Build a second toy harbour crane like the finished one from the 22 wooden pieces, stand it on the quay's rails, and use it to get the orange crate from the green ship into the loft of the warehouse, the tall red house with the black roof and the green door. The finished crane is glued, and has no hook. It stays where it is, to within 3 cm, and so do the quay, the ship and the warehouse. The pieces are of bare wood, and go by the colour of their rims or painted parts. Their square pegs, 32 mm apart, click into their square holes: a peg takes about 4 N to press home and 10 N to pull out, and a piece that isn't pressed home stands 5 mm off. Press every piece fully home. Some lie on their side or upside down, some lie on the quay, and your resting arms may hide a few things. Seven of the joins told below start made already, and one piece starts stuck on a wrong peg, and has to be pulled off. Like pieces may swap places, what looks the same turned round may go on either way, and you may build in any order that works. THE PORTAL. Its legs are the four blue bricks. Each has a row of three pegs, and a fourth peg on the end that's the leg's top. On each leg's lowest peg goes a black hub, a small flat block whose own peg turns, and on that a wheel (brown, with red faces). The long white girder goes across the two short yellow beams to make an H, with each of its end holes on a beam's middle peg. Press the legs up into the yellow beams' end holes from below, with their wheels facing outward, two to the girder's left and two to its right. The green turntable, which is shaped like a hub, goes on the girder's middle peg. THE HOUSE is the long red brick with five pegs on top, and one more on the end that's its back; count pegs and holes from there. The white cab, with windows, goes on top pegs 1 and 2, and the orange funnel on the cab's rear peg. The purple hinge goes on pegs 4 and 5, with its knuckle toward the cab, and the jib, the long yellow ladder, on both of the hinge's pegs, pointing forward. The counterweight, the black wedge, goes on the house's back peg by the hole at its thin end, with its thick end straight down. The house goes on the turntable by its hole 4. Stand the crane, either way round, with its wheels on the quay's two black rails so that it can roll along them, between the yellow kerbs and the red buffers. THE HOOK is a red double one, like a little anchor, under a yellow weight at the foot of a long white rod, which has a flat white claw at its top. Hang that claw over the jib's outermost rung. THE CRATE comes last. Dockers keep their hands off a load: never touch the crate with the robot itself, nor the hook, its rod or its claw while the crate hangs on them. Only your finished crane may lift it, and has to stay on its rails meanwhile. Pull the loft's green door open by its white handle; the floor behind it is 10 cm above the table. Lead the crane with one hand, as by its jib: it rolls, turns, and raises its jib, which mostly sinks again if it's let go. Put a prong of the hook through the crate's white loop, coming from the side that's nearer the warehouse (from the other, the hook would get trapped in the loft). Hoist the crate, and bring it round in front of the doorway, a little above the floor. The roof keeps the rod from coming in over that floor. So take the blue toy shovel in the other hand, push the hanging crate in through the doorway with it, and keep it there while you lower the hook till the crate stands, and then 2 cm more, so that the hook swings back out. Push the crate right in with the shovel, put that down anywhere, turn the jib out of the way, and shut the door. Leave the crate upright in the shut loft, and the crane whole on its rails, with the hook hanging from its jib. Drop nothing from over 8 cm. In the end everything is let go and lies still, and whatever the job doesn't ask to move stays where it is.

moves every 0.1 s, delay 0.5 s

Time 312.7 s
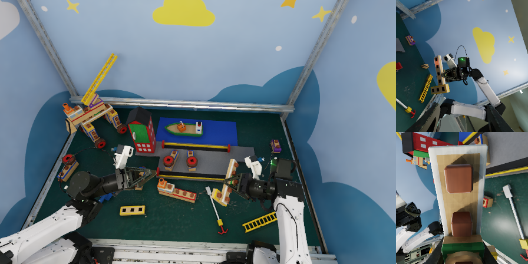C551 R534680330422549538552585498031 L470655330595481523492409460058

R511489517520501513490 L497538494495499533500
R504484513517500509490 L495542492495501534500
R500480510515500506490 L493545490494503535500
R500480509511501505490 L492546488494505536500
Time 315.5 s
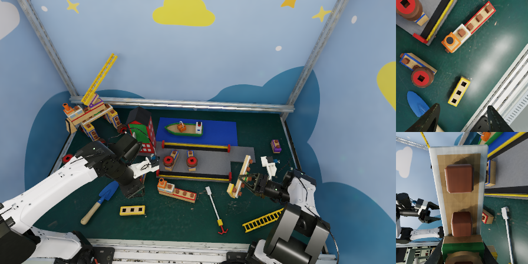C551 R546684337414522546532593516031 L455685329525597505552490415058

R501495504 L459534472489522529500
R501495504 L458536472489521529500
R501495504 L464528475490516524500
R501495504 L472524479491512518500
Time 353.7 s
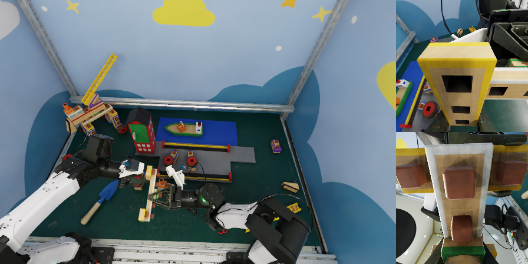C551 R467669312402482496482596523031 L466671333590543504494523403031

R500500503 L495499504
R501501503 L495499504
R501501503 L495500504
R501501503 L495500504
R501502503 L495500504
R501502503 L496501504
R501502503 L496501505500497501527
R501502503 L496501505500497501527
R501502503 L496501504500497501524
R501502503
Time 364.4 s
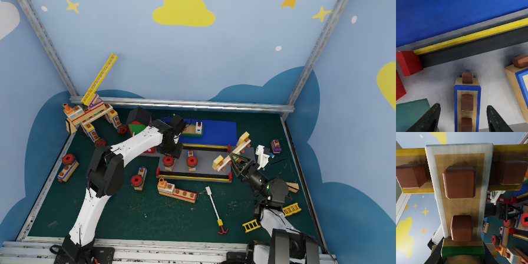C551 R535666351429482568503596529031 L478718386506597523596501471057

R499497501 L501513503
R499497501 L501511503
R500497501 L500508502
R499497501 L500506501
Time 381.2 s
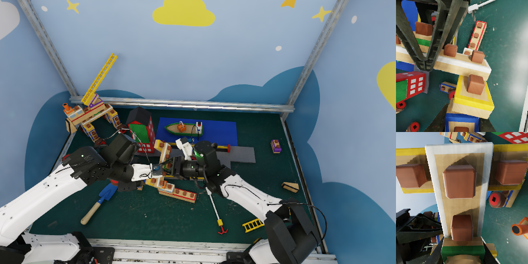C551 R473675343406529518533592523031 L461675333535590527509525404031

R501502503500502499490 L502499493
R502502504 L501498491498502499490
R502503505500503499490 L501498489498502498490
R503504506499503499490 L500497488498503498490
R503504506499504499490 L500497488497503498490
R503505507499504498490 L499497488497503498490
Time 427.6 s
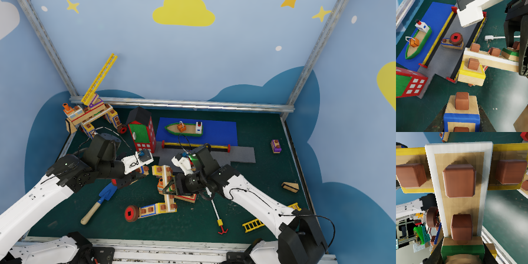C551 R480684324418557495553579530031 L460672338556574536537516409031

L501510502
L501511501
L501511501
L501511501
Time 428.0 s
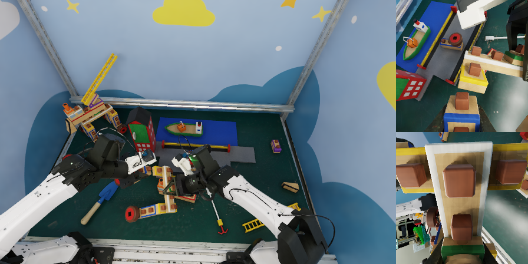C551 R480684324418557495553579530031 L462674340556574536537516409031

L501510501
L501510501
L501510501
L500510502
L500510502
L500509501
L501507501
L501507501
L500507501
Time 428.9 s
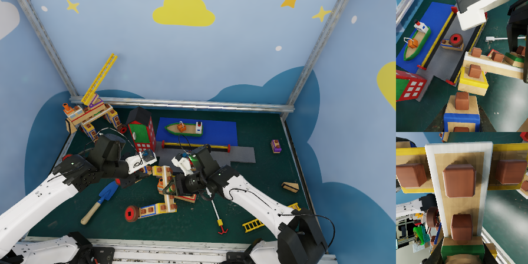C551 R480684324418557495553579530031 L462674340556574536537516409031

L500507501
L500507501
L500506501
L500506501
L500506501
L500506501
L500506501
L500506501
L500505501
L500503501
L500502501
L500502500
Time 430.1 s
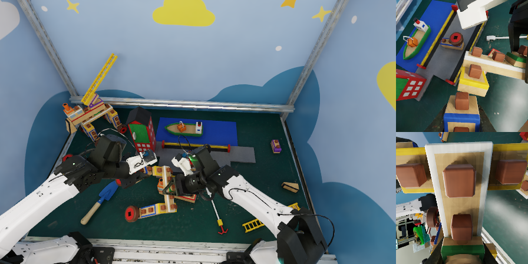C551 R480685324418557495553579530031 L462675340556575536538516409031

L500502500
L500502501
L500502501
L500502500
L500502500
L500502500
L500502500
L500502501
L500502500
L500502500
L500502500
L500502500
L500502500
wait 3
R500498500
R500498500 L496506499498500502490
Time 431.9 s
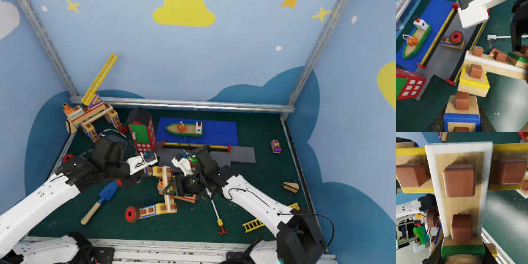C551 R480685324418558495554579530031 L462676340555575537539516409031

L488514496495500504490
R499498500 L484517494494500505490
R499497500 L486515493494501505490
R499497500 L490508494496502503490
R500498500 L495500496498502501490
R500498500 L496498497
L497498497
L497497497
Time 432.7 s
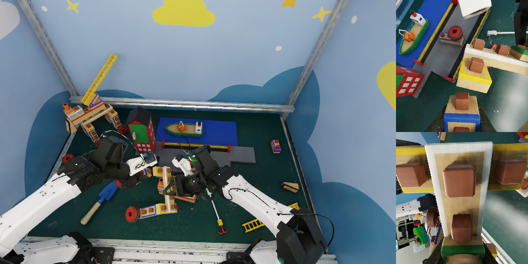C551 R481685324419558495554579529031 L460679340553578535539514409031

L497497497
L497497497
L497497497
L497497497
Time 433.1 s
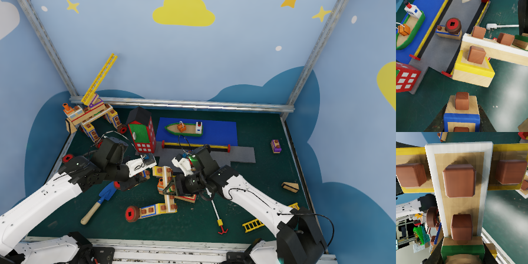C551 R480685324418558495554579530031 L459681339551580533539513409031

L498496497
L500496498
L501495499
L501495500
L500495500
L500494500
L504498502
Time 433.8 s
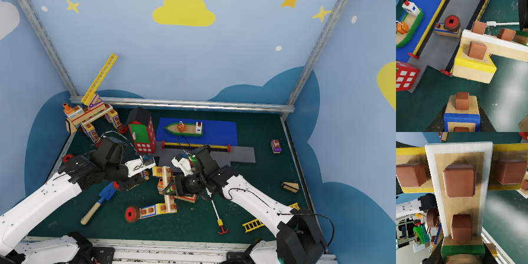C551 R480685324418558494554579530031 L458682339550580531538512408031

R500500500 L507501504501500500490
L510503505
R500500501 L510504507
L511500507
L510496507
L509495506502498499490
L508493507502497499490
L508490508503497499490
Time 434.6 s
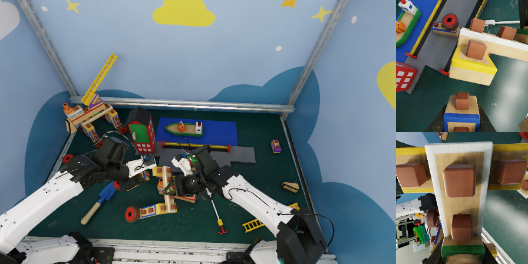C551 R480685324418557494554579530031 L459683339550581530537511408031

L508489508503497499490
L508488508503498498490
L506489507503498498490
L505490506503498498490
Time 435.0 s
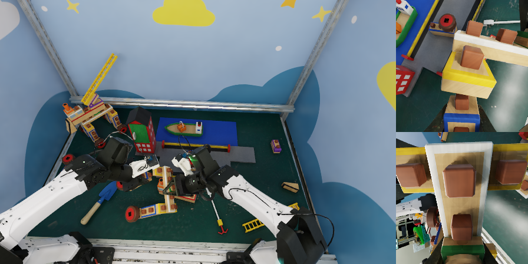C551 R480685324418557495554579530031 L461684339550582529536510407031

L505490506503498498490
L505490506503498498490
L505490506503498498490
L505490506503498498490
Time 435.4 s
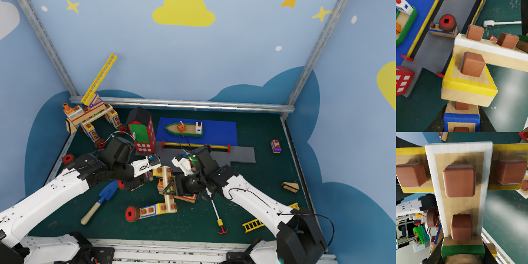C551 R481685324418557495554579530031 L462684339549582529537510408031

L505490506503498498490
L504491505503498499490
L503494504
L501497502
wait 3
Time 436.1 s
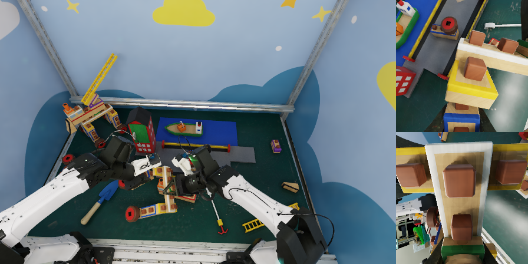C551 R481685324418557495554579530031 L463683340550581530538511408031

L505497502
L509495503
L510495503
L507497503
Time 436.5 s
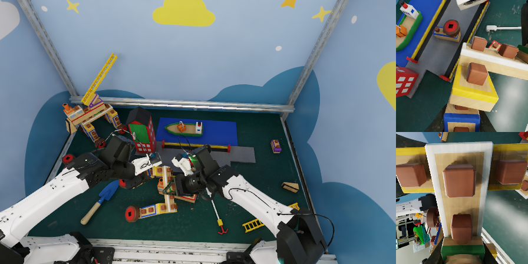C551 R480685324418557495553579530031 L463682341550581531539512409031

L505497501
L504497501
L502497500
L502497499
R500501501 L502497497
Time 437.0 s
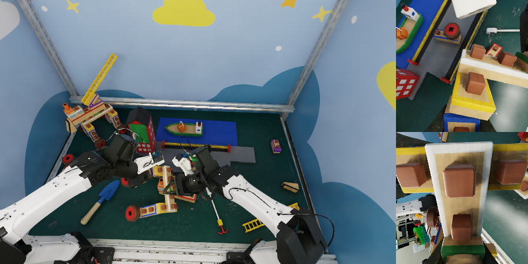C551 R481685324418557495554579530031 L465681341549581532539512409031

R500502502 L501496495500502499490
R501502503500501499490 L501496493
R501503503 L501495491500503498490
R501504504500502499490 L501495489499503498490
R501505505500502498490 L500494487499503498490
R502505505500503498490 L500495486499503498490
R502506506500503497490 L500495487499503498490
R502506505500503498490 L500496489499503498490
R502506505500503497490 L500497491498503498490
R502506505500503498490 L502496492499502498490
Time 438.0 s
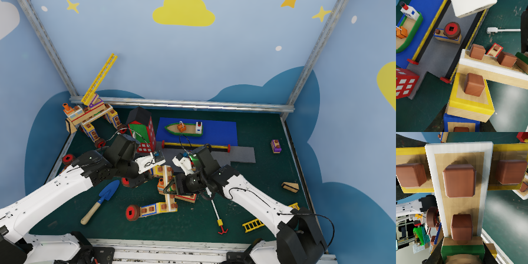C551 R481685325418557495554579530031 L465681341548582532539512409031

R502505504500503498490 L504495493499502498490
R501504502500501498490 L504496495
R500503501500500499490 L504496498
R500502499500500500490 L502497499500502498490
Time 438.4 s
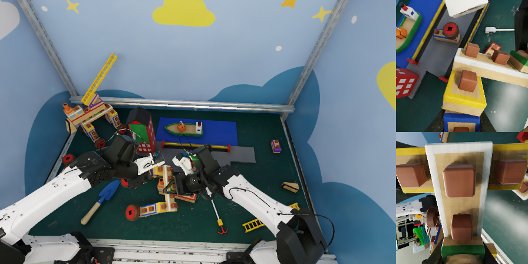C551 R481685325418557495553579530031 L465680340548582532539512409031

R499501498499499500490 L501498500501501498490
L501498500
L501498500
L501498500
L501498500
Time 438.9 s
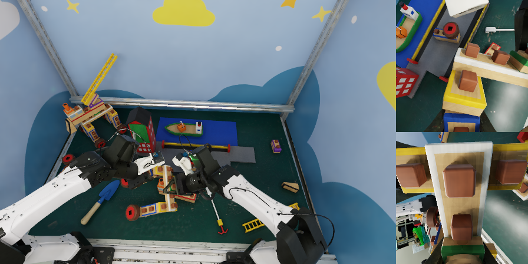C551 R481685325418557496553579530031 L465680340548582532539512409031

L502498499
L502498499
L502498499
L502498499
L502498499
L502498499
L502498499
L502498498
L502498498
L502498499
L503497499
L503497499
R501503501 L501496500
R503505503499502498490 L499495501502502498490
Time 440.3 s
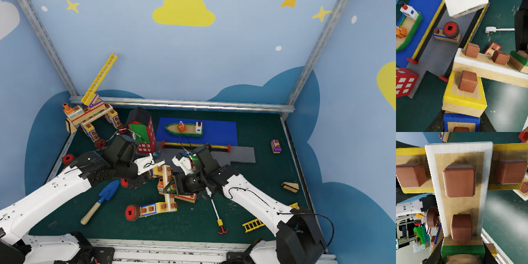C551 R481685325418557495553579530031 L465680340548582531539512409031

R502505502 L499495500502502498490
R502505502 L500495500502502498490
R502505502 L501496499
R503505502 L501497499
R503505502 L500497499
R503505502 L500497499
R502505501 L501497499
